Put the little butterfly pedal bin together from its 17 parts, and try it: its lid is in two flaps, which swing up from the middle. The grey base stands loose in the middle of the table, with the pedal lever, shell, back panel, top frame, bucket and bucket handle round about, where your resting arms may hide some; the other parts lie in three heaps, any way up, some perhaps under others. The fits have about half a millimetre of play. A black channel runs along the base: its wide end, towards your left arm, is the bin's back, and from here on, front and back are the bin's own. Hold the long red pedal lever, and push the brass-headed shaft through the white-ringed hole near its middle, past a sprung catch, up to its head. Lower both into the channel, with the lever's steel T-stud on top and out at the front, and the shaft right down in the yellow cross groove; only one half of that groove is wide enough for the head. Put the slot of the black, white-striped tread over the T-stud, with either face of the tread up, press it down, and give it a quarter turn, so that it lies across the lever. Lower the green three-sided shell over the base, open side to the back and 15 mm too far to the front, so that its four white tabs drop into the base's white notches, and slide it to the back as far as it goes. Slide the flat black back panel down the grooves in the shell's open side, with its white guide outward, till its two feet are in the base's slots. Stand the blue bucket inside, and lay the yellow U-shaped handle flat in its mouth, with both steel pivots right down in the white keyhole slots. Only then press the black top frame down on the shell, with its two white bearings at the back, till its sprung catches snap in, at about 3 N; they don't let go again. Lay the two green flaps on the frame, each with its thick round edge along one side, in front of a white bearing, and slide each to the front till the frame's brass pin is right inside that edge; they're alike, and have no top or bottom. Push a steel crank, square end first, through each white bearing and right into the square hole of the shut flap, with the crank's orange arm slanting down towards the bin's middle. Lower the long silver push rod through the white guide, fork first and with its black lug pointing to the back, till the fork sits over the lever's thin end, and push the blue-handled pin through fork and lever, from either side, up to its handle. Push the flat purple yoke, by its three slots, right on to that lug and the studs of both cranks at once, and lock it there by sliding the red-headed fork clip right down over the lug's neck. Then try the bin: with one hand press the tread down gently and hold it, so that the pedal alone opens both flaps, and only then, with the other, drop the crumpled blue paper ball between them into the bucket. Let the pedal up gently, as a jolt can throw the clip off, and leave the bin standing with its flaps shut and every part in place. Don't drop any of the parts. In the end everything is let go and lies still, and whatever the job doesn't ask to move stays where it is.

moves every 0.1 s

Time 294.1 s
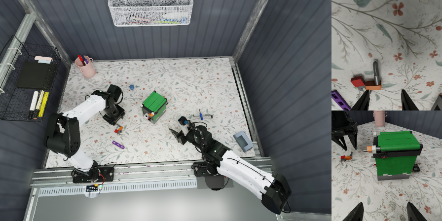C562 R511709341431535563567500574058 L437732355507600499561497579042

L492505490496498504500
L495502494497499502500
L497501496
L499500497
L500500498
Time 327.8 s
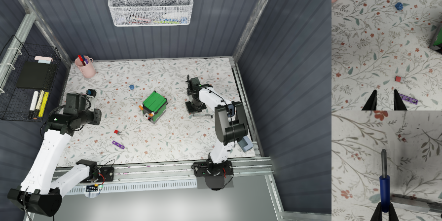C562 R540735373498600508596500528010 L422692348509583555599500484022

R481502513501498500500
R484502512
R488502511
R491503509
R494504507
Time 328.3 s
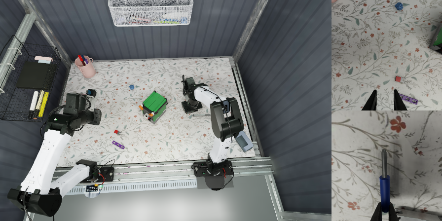C562 R536738375497600507595500530010 L422692348509583555599500484022

R495505506
R495507504
R496508502
R497507500
R497504500
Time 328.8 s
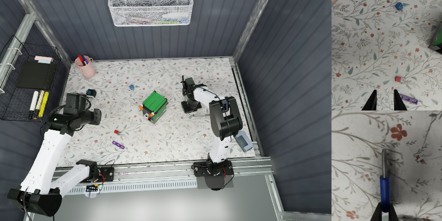C562 R536740376497600509596500530010 L422692348509583555599500484022

R497502500
R497502499
R497502499
R497502498
R498502498
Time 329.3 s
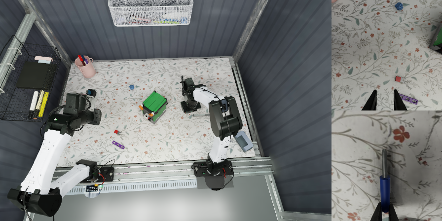C562 R535740376497600509596500530010 L422692348509583555599500484022

hold
hold
hold
hold
R501500500500499499515
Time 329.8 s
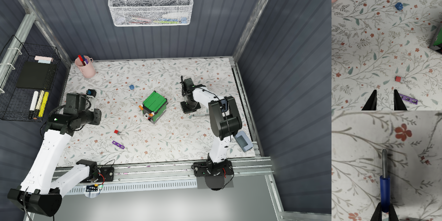C562 R535740376497600509596501529012 L422692348509583555599500484022

R500500500500499499515
R500500500500499499510
hold
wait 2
R502490500500500500500
R503481500
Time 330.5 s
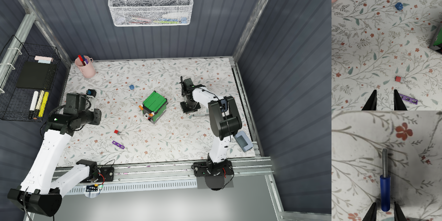C562 R535740375498600508596500529024 L422692348509583555599500484022

R506473500500495499500
R508467502501490499500
R511467502501483498505
R514470500501479496505
R516474499501476495506
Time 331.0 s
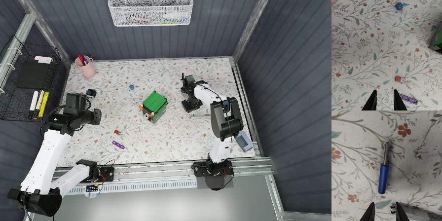C562 R537734375500600505590498544029 L422692348509583555599500484022

R517477498500474495500
R517476498500473495500
R517476500500473496500
R516477499500473496500
R516478498500473496500
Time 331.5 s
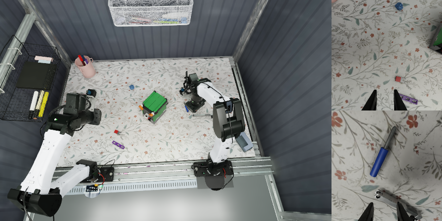C562 R543731374505600502571495570031 L422692348509583555599500484022

R516481498500473496500
R516482498499472497500
R516485498499472497500
R515486498499472497500
R515488498499473497500
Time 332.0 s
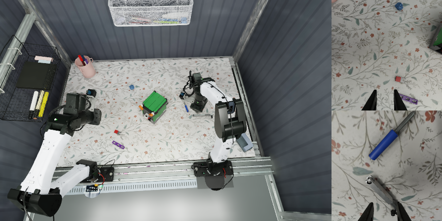C562 R548730373509600501544495589031 L422692348509583555599500484022

R515490496498473497500
R516493495497473497500
R516494493496473497500
R516496491495473498500
R515497490495474498500
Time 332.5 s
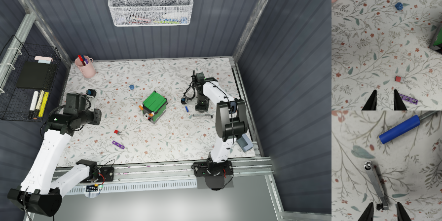C562 R553730373512599500514498599031 L422692348509583555599500484022

R512497491496480499500
R508498492497486499500
R506499494499490500500
R505501495499493500500
R505502496500494500500
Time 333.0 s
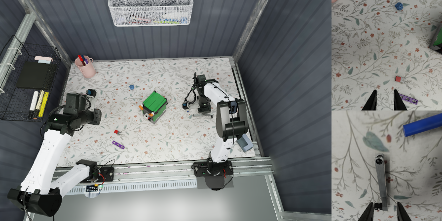C562 R555733371514599498498502600031 L422692348509583555599500484023

R505500498500496500500
R504499498
R504497498
R503497497
R503497496
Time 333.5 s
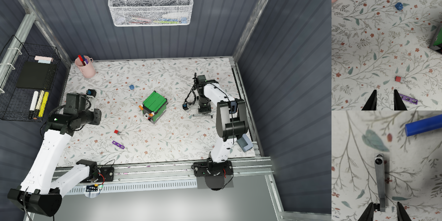C562 R556733372515599499495502600031 L422692348509583555599500484023

R503497496
R503497496
R501496497
R500496497
R499497498
